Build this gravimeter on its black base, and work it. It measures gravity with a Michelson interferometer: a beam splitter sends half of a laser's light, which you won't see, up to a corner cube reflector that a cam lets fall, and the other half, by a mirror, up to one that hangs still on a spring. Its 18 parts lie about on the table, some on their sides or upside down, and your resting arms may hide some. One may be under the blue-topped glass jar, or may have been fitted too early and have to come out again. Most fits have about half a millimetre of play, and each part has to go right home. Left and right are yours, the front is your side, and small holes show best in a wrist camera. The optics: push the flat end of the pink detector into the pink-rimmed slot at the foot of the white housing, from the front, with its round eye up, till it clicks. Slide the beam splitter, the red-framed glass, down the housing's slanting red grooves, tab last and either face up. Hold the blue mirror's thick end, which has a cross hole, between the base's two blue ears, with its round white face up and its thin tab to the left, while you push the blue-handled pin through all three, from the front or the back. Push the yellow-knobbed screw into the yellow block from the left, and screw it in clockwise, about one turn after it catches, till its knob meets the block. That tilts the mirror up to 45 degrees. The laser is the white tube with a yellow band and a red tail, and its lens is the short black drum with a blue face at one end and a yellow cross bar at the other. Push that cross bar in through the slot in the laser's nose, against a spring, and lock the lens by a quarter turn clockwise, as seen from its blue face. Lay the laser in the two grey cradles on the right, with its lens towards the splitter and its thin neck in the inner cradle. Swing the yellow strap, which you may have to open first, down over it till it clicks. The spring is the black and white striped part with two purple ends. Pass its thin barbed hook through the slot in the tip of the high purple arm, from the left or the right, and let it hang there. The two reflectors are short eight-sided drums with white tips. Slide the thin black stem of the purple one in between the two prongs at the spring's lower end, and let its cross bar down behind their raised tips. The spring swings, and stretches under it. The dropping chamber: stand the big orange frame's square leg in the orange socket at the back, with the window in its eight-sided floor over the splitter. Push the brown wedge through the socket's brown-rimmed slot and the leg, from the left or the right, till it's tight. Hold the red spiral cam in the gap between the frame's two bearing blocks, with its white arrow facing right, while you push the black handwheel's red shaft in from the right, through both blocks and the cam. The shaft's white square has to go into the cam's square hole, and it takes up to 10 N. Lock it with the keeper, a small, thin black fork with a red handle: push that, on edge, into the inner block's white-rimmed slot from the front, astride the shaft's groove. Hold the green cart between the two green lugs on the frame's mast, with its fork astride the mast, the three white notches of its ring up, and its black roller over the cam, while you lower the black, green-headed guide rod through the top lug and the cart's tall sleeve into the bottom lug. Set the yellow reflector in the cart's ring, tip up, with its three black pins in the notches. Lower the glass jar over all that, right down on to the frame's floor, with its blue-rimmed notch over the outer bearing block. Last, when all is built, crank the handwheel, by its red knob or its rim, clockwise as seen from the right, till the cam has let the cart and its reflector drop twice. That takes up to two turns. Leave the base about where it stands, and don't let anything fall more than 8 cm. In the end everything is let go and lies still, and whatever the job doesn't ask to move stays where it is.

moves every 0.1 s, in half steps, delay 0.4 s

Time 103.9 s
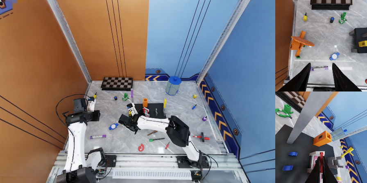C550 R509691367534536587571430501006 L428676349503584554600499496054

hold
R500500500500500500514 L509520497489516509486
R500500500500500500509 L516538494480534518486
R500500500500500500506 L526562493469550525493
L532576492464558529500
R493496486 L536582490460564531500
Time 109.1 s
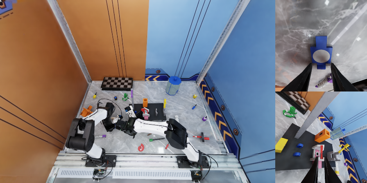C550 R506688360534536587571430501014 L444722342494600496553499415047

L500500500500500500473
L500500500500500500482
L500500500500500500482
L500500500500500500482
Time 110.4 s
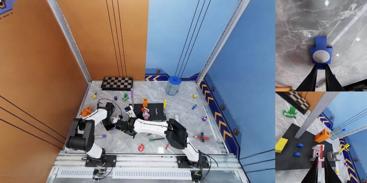C550 R506688360534536587571430501014 L444722342495600496553499415019

L518470524500426500490
L525482541498414499490
L529492553498408499490
L532494563500404500490
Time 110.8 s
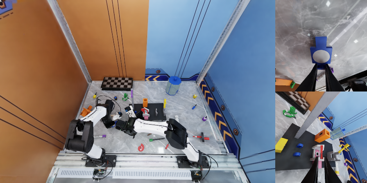C550 R506688360534536587571430501014 L445715344495600495562499421019

L536492568500404500490
L538492569500402500490
L538496569499402502490
L536498565499404502490
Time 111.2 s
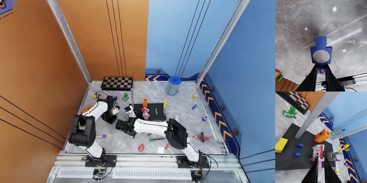C550 R506688360534536587571430501014 L447713351498600493588499453019

L535500562499406502490
L529500553499416502490
L526500547498426503490
L521508533498450503490
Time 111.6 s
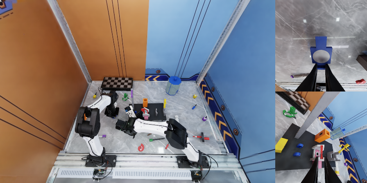C550 R506688360534536587571430501014 L453713363501600493600499499019

L516516523501472503490
L510532509501488503490
L509542508
L507544504
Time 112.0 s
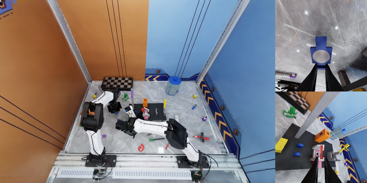C550 R506688360534536587571430501014 L457714373504600493592499539019

L508540503
L508524506
L508512506
L508508503
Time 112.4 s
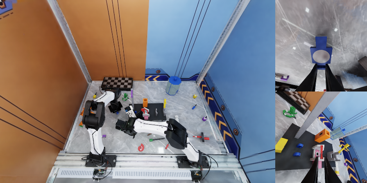C550 R506688360534536587571430501014 L457719374504600493588499547019

L506508499
L504508498
L501506496
L498506496
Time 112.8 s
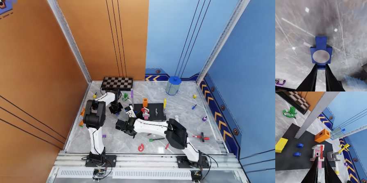C550 R506688360534536587571430501014 L458722375505600494588499548019

L498506496
L498504496
L498504496
L498504496
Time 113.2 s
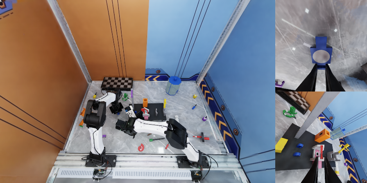C550 R506688360534536587571430501014 L459722375504600495588499547019

L498504496
L498504496
L498504496497500501514
L498504496497500501513
L498504496497500501511
L500496500
hold
L499496502
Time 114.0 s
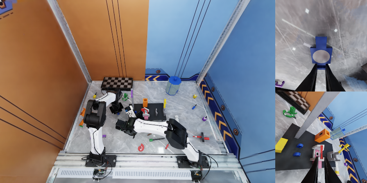C550 R506688360534536587571430501014 L459722375504600494588500547025

L500496500
hold
L498478503
L495458504
L494436506
L495418511
L483408510516516498500
L471404500527532496500
L451386486535540495500
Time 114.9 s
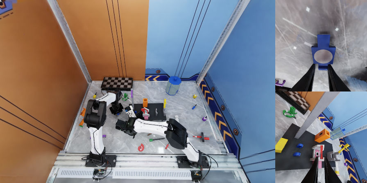C550 R506688360534536587571430501014 L458722374503600491588501547031

L436372481545540494500
R471496504501500520500 L427364480551536496500
R439492507501498542500 L426368470554536495500
R408478511501494559500 L431376466553532497500
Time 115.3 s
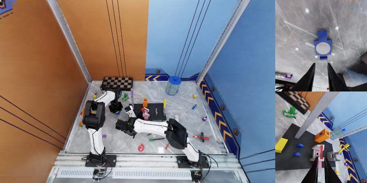C550 R506688360534536587571430501014 L457715372504600493592499539031

R388466512504492570500 L435384464552530499500
R378454509503490574500 L446398469548522501500
R372446508503486574500 L451410472542514502500
R373438506503484574500 L473434487531510501500
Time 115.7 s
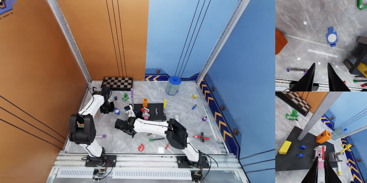C550 R502687360530538587577436501014 L445698366506599512597491523031

R376436505504482570500 L487452498522506500500
R381426502503480567500 L501468506516506498500
R384416501506480567500 L500470507513504499500
R389408497507478565500 L500470507513502499500
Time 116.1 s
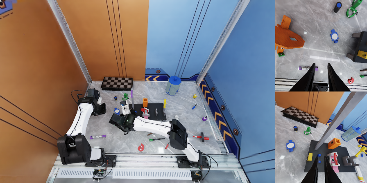C550 R487677362512543589594467503014 L435686359507595529598488514031

R394406496506476562500 L500470507514502497500
R402402494509474559540 L497470508513500499500
R409394492511472558540 L497472508513500499500
R419388488514472555527 L499478509510500499500
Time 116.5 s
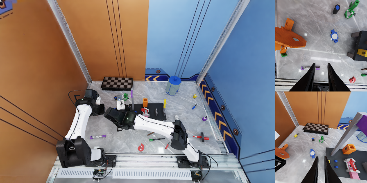C550 R472662363491540591599501510014 L435685358507595531599489512031

R426374484516472554507 L499486509507500500500
R442356485521472555500 L499492509
R454348486524474554500 L498496506
R470348484524474550500 L499496504
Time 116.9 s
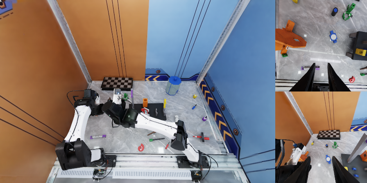C550 R462645363471530591594528520055 L435683358508594534599487511031

R485330480529474551500 L498498503
R500322476534474550500
R513316473539474546500
R533320484547480534500
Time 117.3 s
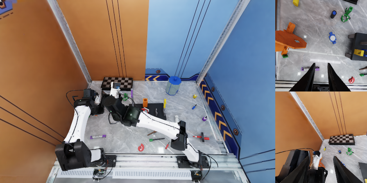C550 R455626361457514589582547533060 L435682359509593536599487510031

R549326495551484525500
R532416524539492502500
R506506545527498482500
R471590553512500467500
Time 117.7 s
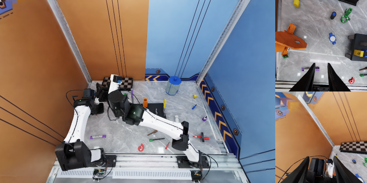C550 R454605358447494585568556547060 L435682360509593537599487510031

R445638552501498460500
R441652547495496461500
R441656545494496462500
R443674546490496462500
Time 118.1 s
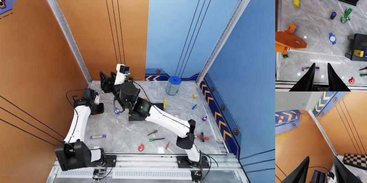C550 R461594363446480582567549556060 L435682360509593537599487510031

R444686547488496461500
R450690541485496461500
R457690539486498464500
R463688533485498466500
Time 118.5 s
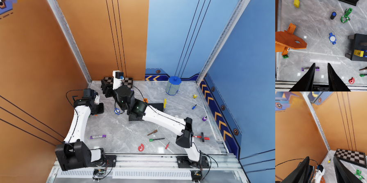C550 R457613369445493583576536553060 L435682360509593537599487510031

R468688529484498467500
R475640522488496475500
R482590517493496486500
R484550513497496493500
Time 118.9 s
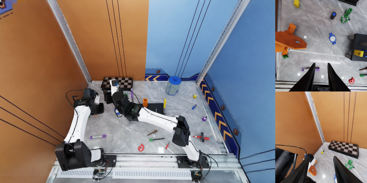C550 R453638374446510584582526550060 L435682360509593537599487510031

R485532512
R483530510
R483532510
R486528510
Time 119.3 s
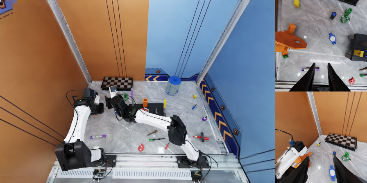C550 R452654376447521582585519549060 L434682360509593537599487510031

R488516507
R493498503
R497484501503500507500
R498482499503500507500
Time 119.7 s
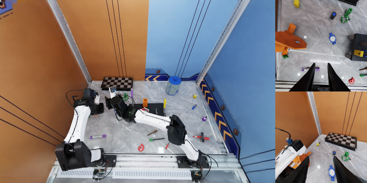C550 R451657376448523582585517550060 L434682360509593537599487510031

R500486500
R500490500
R501494498
R501494498
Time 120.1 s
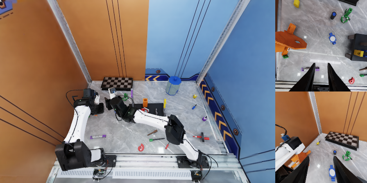C550 R450660377447523581584517551060 L434682360509593537599487510031

R501494498
R501494498
R501496498
R501496498
hold
R501496498
R501496498
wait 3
R502528501496500495500
R502558504493500488500
R501588506490502483500
R503592507488502482500
R506622506487502477500
R507646507483502472500
R509662508482502469500
R509646508485502473500
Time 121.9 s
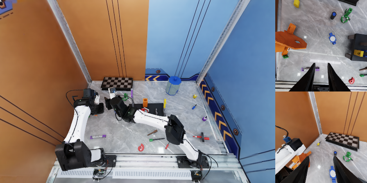C550 R450659377446522581584518551060 L434682360509593537599487510031

R514642505483502474500
R518640502483502474500
R519646501482502473500
R518636502483502474500
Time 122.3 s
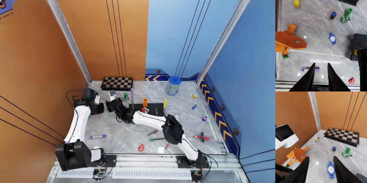C550 R450671377449530580586514550060 L434682360509593537599487510031

R522642500482502473500
R524640497483502474500
R525636495482502476500
R525628495484502477500
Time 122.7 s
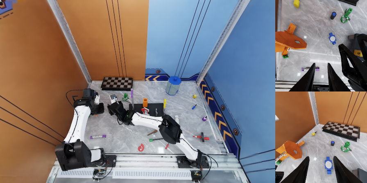C550 R451683377452537579587509549060 L434682360509593537599487510031

R525616495486502478500
R525602495486502481500
R525594495488502482500
R525590495488502482500
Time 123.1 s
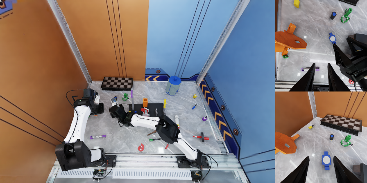C550 R452695377455544578588505548060 L434682360509593537599487510031

R525590495490502483500
R525590495490502483500
R525590495490502483500
R522586496490502483500
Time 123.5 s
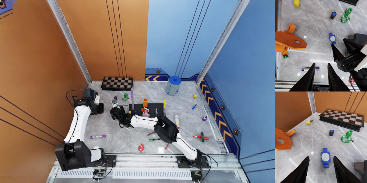C550 R453701377457548577588503547060 L434682360509593536599487510031

R522578496490502486500
R521572497490502486500
R521566497492502487500
R521566497492502487500
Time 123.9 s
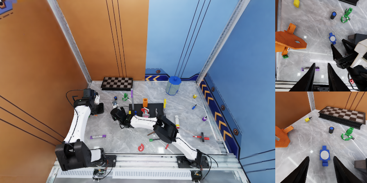C550 R454705376458550576588502547060 L434682360509593536599487510031

R521566497492502487500
R521566497492502487500
R518560498492502487500
R512540496494500491500
R505514496
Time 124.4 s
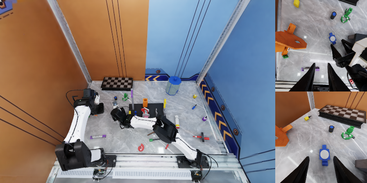C550 R454707376459551576588501547060 L434682360509593536599487510031

R499496497
R497488501
R497488501
R497488501
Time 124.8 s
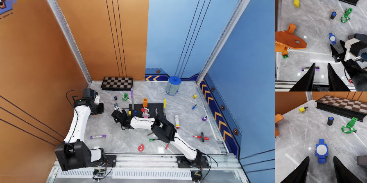C550 R457716376463556574589498546060 L434682360509593536599487510031

R497488501
R497490501
R497490501
R497488501
R499490502
R499490502
R497490501
R499490502
R499490502
R499490502
R497490501
R499490502
R499492502
R494494508502500501508
R490498515502500501508
R487500520502500501505
R486510524
R491530520499498497500
R493552517497498493500
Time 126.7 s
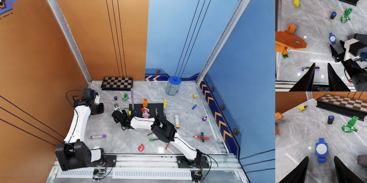C550 R457716376462556574588498547065 L434682360509593536599487510031

R495566514497498491500
R494566513497498491500
R492558512497498491500
R491552513498498492500
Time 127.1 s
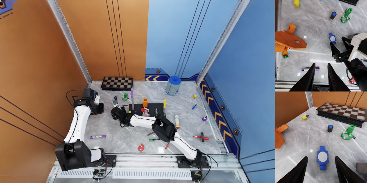C550 R455709380460552575589502546068 L434682360509593536599487510031

R494550513498498492500
R497556512497498491500
R498560511497498491500
R496560509497498491500
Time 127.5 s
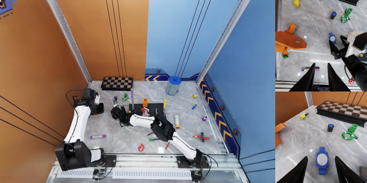C550 R454711382460552575589502546068 L434682360509593536599487510031

R496560509497498491500
R495556511497498491500
R497556508497498491500
R502554504497498491500
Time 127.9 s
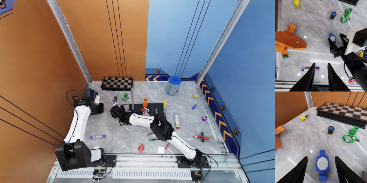C550 R452711384459551576589502546068 L434682360509593536599487510031

R503556499497498491500
R503556499495498489500
R501556498497498491500
R502556497497498491500
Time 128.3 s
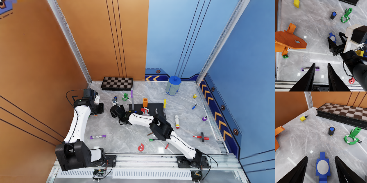C550 R451712386459551576589503546068 L434682360509593536599487510031

R504550498497498491500
R501530498499500494500
R500508500
R499494502
R497490501
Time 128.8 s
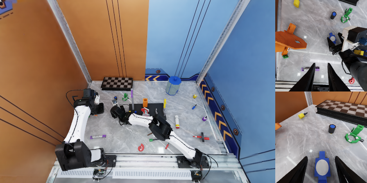C550 R452716386460553575588501547068 L434682360509593536599487510031

R499490502
R499492502
R500494500
R500494500
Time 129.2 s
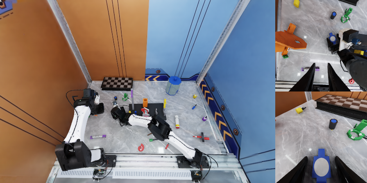C550 R452720386461554574588499547068 L434682360509593536599487510031

R500494500
R500494500
R500494500
R500494500
R500494500
R500496500
R498496499
R498496499
R499496502
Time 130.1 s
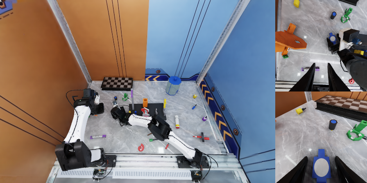C550 R452720386461554575588499547068 L434682360509593536599487510031

R499496502
R499496502499500502460
R498496499499500502460
R498496499499500502460
R498496499500498500472
R498498499500500500482
hold
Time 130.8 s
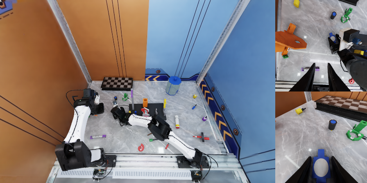C550 R452719386461554575588499547039 L434682360509593536599487510031

hold
hold
hold
hold
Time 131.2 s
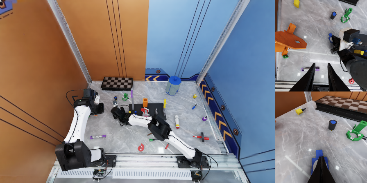C550 R452719386461554575589499547000 L434682360508593536599487510031

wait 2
R502502501498500499540
R502502501498500499540
R500500500500500500540
R498502499499498502521
R500502500499498502513
hold
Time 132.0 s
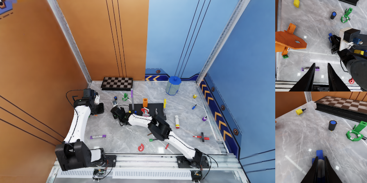C550 R452719386461554575589499547027 L434682360508593536599487510031

hold
hold
hold
hold
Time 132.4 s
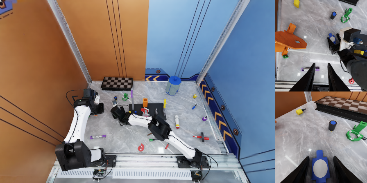C550 R452719386461554575589499547060 L434682360508593536599487510031

hold
R505492486
R509480472
R514464461
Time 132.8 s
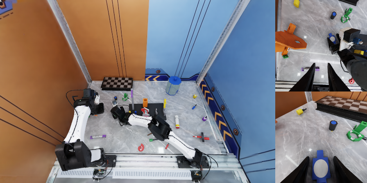C550 R452719386461554574588499547060 L434682360508593536599487510031

R515442460505502503500
R509432455507502507500
R506430456509502508500
R501444469507502507500
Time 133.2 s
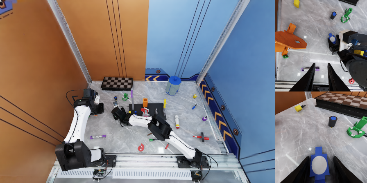C550 R454721384461556573588499547060 L434682360508593536599487510031

R499458487507504504500
R500472500505506503500
R502480501504506501500
R502482501504504501500
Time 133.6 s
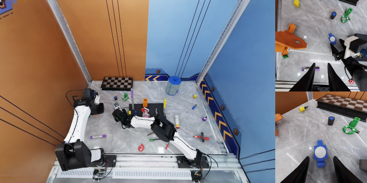C550 R457716377460556573587499548060 L434682360508593536599487510031

R500482500504504501500
R501482498
R499484497
R497484498
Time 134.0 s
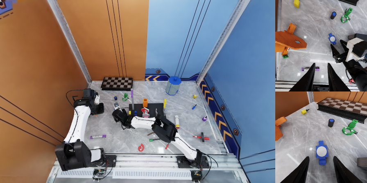C550 R457713376460554574588500548060 L434682360508593536599487510031

R497488498
R498496499
hold
hold
